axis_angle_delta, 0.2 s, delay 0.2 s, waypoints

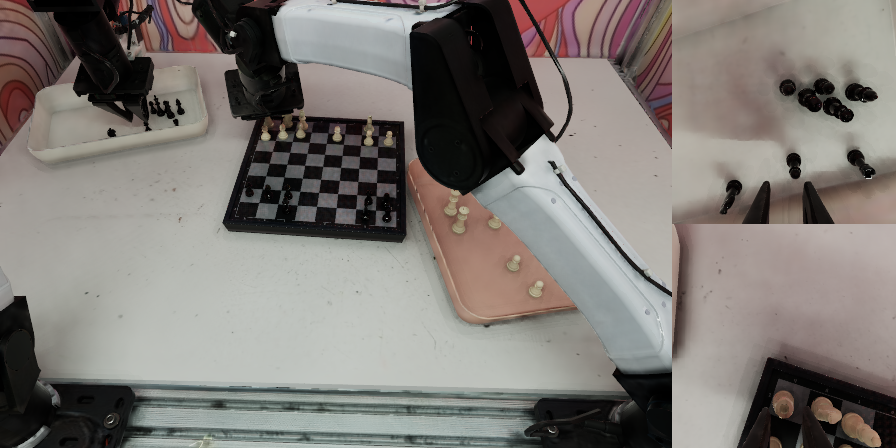R 465 119 61, 60 13 -79, 24 -97 2, 20. L 466 332 45, 24 2 -97, 6 -100 0, 19. Camera -141 -8 483, 66 2 -75, 3 -100 0

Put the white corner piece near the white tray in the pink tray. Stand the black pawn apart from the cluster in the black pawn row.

right position: 0.9 -0.1 0.9; rotation: 0.39 -0.66 -0.64 3.9; gripper: 1.9
left position: 0.4 -0.5 0.3; rotation: 0.04 -0.98 0.18 0.9; gripper: 1.8
